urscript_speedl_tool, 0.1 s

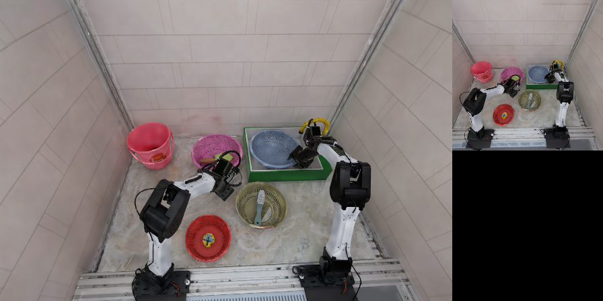R 344 833 633, -30 91 29, -66 -42 63, 44. L -8 870 494, 17 92 36, -71 -14 69, 64. Camera 909, 0 76 65, 100 -1 0

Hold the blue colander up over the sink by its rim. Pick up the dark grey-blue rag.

speedl(in_tool([0.000, 0.000, 0.000, 0.00, 0.00, 0.00]), a=5) # right
rq_move(137) # right
speedl(in_tool([0.000, 0.000, 0.000, 0.00, 0.00, 0.00]), a=5) # left
rq_move(79) # left
